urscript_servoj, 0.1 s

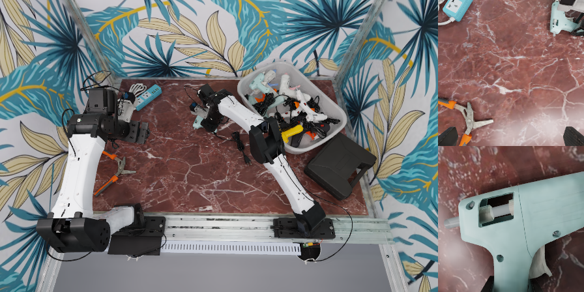R joints 38 153 140 -63 -5 -20, 436 56 14, 13 22 -97, 86 -52 0, 29. L joints 3 64 72 -66 7 12, 268 292 250, 50 -10 -86, -20 -98 0, 91. Camera -167 -9 928, 49 2 -87, 2 -100 -2
servoj([0.6681, 2.6669, 2.4377, -1.0938, -0.0798, -0.3511]) # right
rq_move(176) # right
servoj([0.0444, 1.1245, 1.2504, -1.1560, 0.1273, 0.2086]) # left
rq_move(3) # left

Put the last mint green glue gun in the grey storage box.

servoj([0.6673, 2.6385, 2.4806, -1.1501, -0.0805, -0.3519]) # right
rq_move(255) # right
rq_move(0) # left
